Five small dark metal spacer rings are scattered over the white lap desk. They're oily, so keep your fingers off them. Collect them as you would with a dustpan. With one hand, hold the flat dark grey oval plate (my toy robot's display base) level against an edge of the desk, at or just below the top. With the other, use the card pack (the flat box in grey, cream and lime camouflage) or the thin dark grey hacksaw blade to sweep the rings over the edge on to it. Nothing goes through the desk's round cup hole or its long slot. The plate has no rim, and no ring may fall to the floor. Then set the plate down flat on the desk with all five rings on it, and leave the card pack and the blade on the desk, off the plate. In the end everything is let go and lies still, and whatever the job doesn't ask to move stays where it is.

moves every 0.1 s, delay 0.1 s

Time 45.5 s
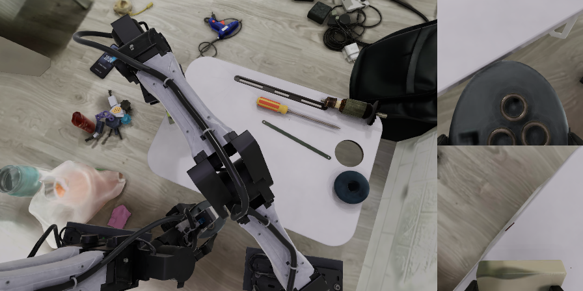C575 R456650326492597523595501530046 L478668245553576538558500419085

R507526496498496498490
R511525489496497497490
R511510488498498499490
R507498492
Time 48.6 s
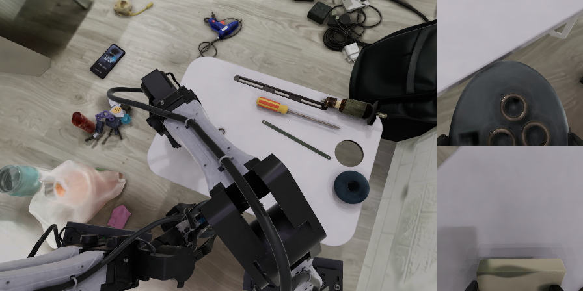C575 R469661300493598516588499548046 L478668245553576538558500419085

R514506470494507498490
R509505478495508499490
R509505481495511499490
R509505484495513499490
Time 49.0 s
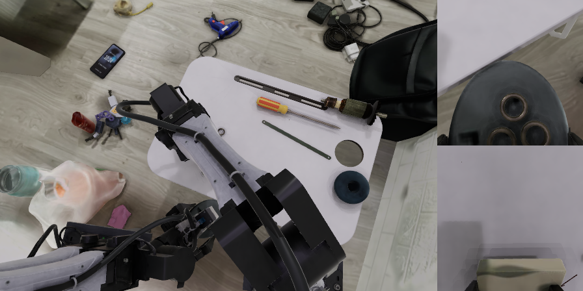C575 R474662292496599512590499544046 L478668245553576538558500419085

R510505484495513499490
R509505486495512499490
R506504490496510499490
R506504492497510499490
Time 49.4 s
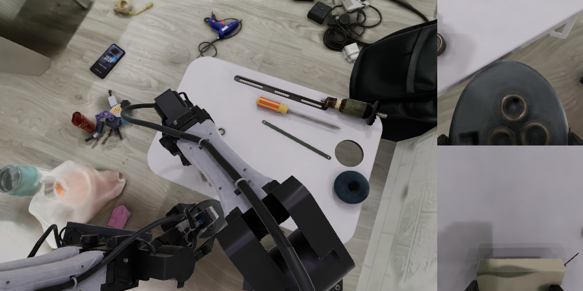C575 R477662288497599511594499535046 L478668245553576538558500419085

R507503492497511499490
R509503491496513499490
R509503492496513499490
R509504492496512499490
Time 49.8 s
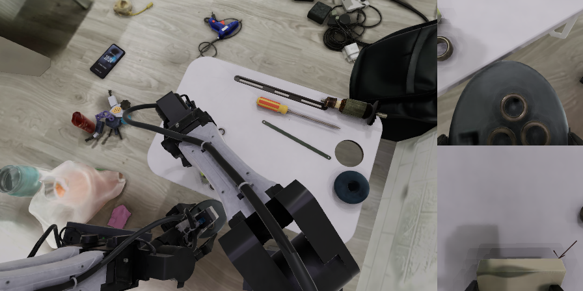C575 R478662287497599510596500527046 L478668245553576538558500419085

R507504493497509499490
R505504495497507499490
R504503496497505499490
R503503497497504499490
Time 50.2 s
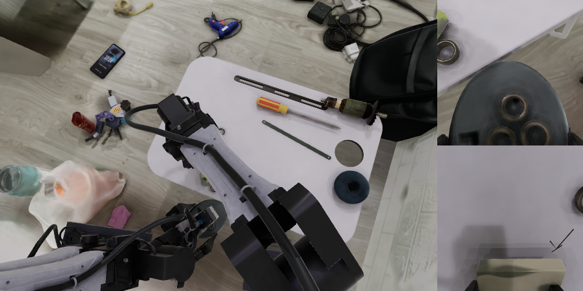C575 R479662285498600509598500521046 L478668245553576538558500419085

R503503497497503499490
R503503497497503499490
R502503499498503499490
R501503500
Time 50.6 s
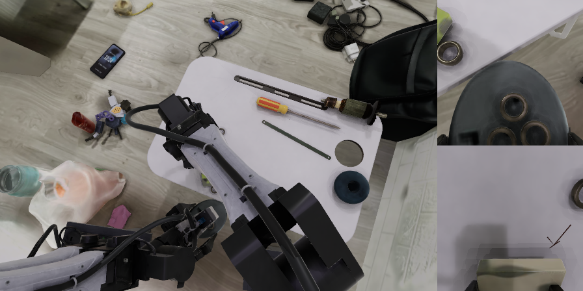C575 R480662285499600508598500519046 L478668245553576538558500419085

R500503500
R500503500
R500503500
R500503500
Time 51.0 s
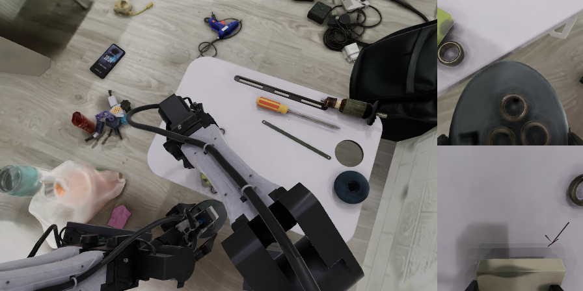C575 R480662285499600508598500518046 L478668245553576538558500419085

R500503501
R500502500
R499502501
hold
R499500502
R498499502
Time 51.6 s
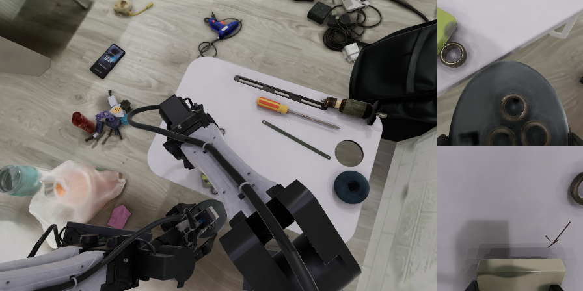C575 R480663284500600506598499518046 L478668245553576538558500419085

R498498502
R499499501
hold
hold
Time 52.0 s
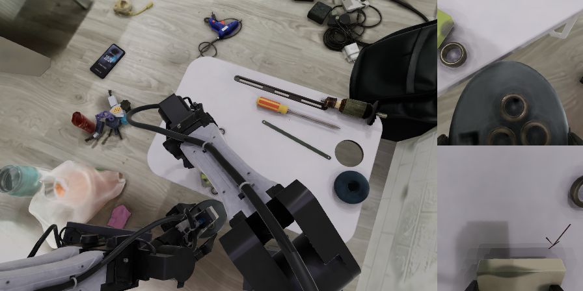C575 R480663285500600507598499518046 L478668245553576538558500419085

hold
R500502492500502500490
R499505484501504500490
R502505474500505500490
R503503468500504500490
R504503465
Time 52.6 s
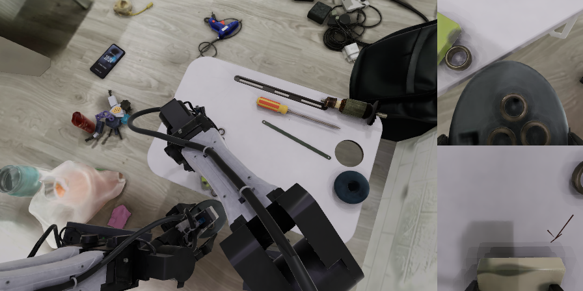C575 R480664281500600507599499514046 L478668245553576538558500419085

R504501468
R505500469
R505499469
R504498479
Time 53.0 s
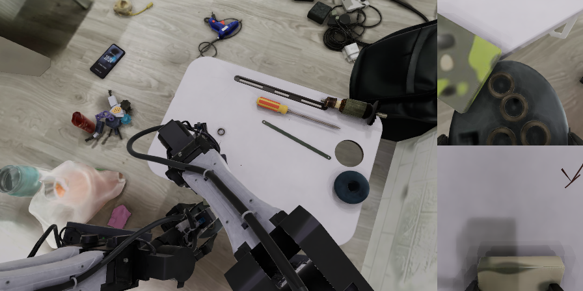C575 R481665272500600505599499513046 L478668245553576538558500419085

R502497488
R501485500
R500474506
R498471523504500502490
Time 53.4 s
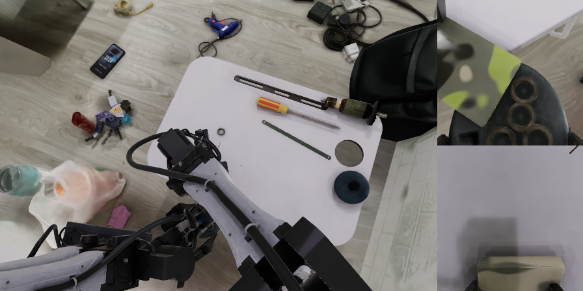C575 R482665268502600504599498512046 L478668245553576538558500419085

R494472540507500504490
R498480542507500503490
R503491540505499500490
R506498538504499498490
